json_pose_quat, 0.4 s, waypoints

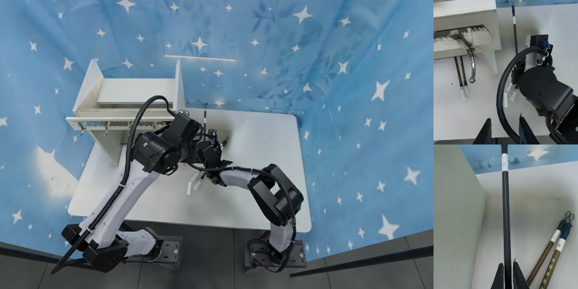R 401 54 93, 81 19 -55, 8 -97 -22, 8. L 262 111 313, 57 -4 -82, -9 -100 -1, 27. Camera -117 10 947, 53 0 -85, 3 -100 2
{"right": {"position": [0.401, 0.054, 0.093], "rotation": [0.117, -0.880, 0.015, -0.460], "gripper": 0.008}, "left": {"position": [0.262, 0.111, 0.313], "rotation": [0.007, 0.953, -0.045, 0.301], "gripper": 0.027}}

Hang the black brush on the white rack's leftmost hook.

{"right": {"position": [0.350, 0.022, 0.144], "rotation": [0.051, -0.803, 0.015, -0.594], "gripper": 0.000}, "left": {"position": [0.303, 0.063, 0.322], "rotation": [0.008, 0.935, -0.026, 0.353], "gripper": 0.026}}
